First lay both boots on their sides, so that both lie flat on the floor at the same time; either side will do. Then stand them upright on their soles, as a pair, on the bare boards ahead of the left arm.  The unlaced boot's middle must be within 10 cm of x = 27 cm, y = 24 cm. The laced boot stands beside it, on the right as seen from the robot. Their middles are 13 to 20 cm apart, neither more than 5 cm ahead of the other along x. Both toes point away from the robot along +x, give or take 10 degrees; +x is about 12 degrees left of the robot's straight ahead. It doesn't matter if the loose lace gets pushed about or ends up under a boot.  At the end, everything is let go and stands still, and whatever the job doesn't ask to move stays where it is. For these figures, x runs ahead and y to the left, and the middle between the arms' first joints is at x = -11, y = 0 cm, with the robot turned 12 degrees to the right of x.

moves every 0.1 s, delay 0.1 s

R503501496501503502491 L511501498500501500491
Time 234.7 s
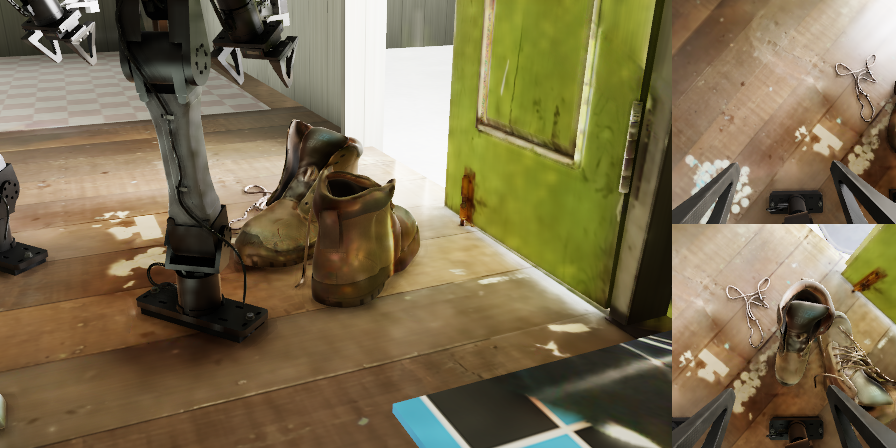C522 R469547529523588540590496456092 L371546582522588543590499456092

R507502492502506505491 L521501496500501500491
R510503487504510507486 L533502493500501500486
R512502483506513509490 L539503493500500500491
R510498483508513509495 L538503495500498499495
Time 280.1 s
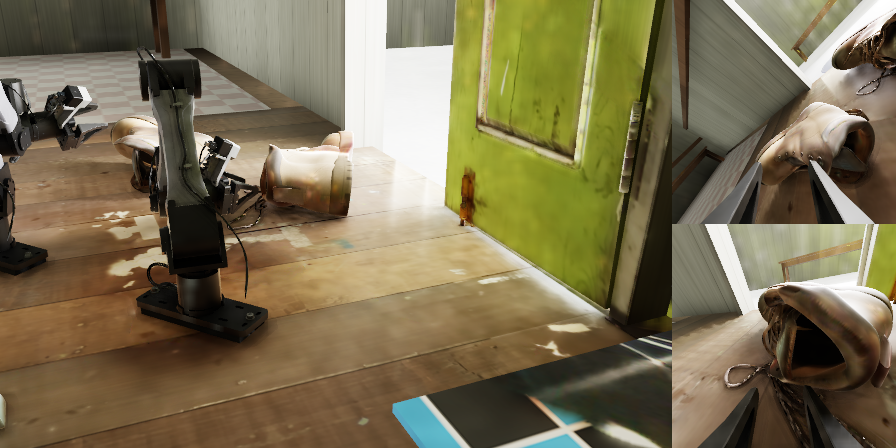C522 R454609576576510565563516424046 L375574597572497570552569449048

L505483501487490476500
L504486501486490475500
L504487501486490475500
L503489502486490475500
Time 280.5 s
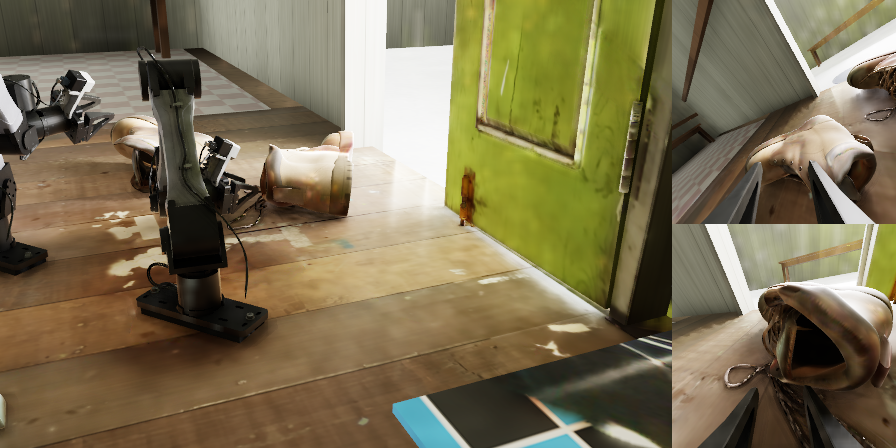C522 R454609576576510565563516424046 L377570599564492576569549447048

L502492502485491474500
L501494502485491474500
L501495501485490474500
L501495500486490474500
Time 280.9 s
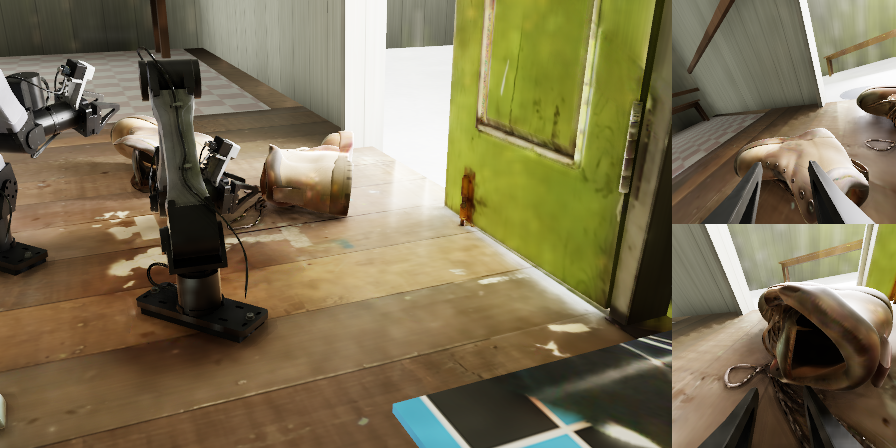C522 R454609576576510565563516424046 L379567601555490583582525448048

L501495499487490474500
L499497499487490474500
L498498498487490474500
L497498496488490473500
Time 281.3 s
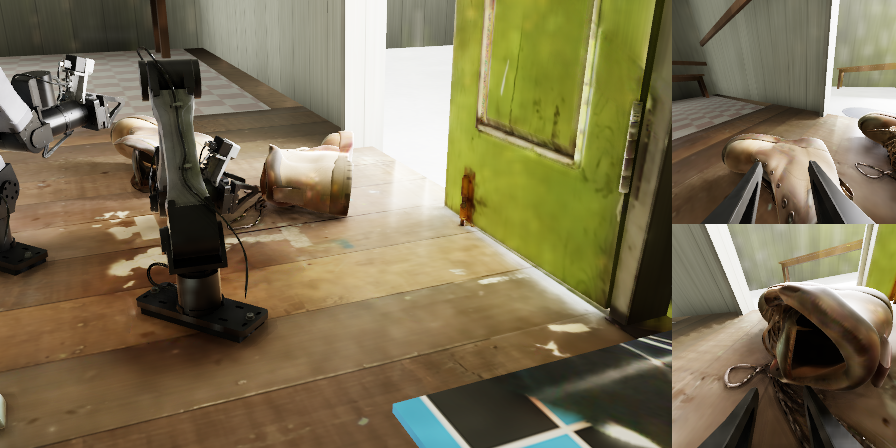C522 R454609576576510565563516424046 L380566602546491589589499454048

L498497495488490473500
L497499494489490473500
L497500494489490473500
L496502493490490473500
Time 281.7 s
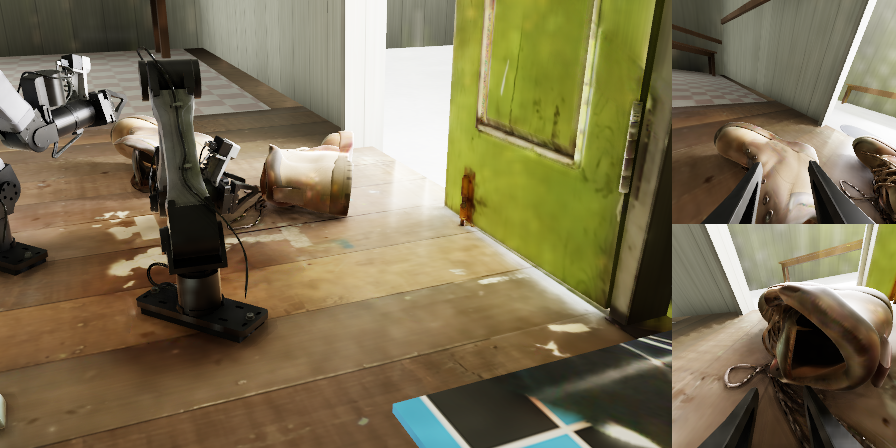C522 R454609576576510565563516424046 L381566601535493593589473464048

L496503492490490472500
L495503491491490472500
L495503491491490472500
L494505490491490472500
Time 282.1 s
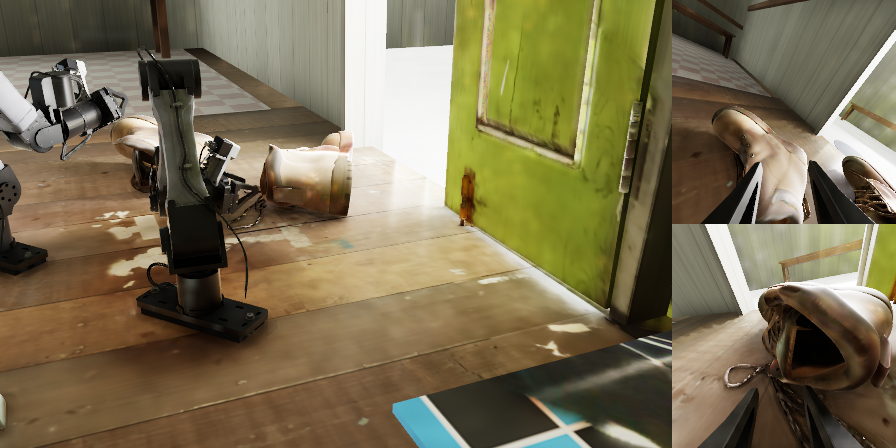C522 R454609576576510565563516424046 L381568600525496597583449476048

L495506489491490472500
L495508489491490472500
L495510489492490472500
L494512490492490472500
